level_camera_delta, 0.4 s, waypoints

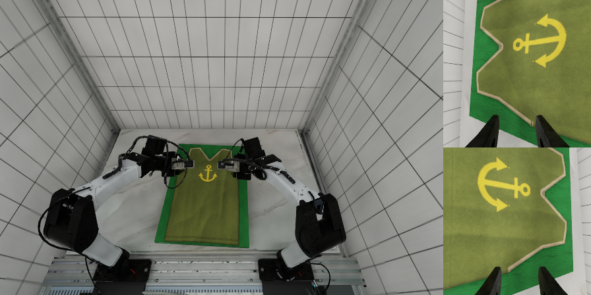R 51 731 473, -46 78 42, 4 -45 89, 39. L -178 725 487, 49 76 43, 0 49 -87, 40. Camera 886, 0 78 63, 100 0 0

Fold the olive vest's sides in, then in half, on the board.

R496523642471495512501 L522526640473503490501
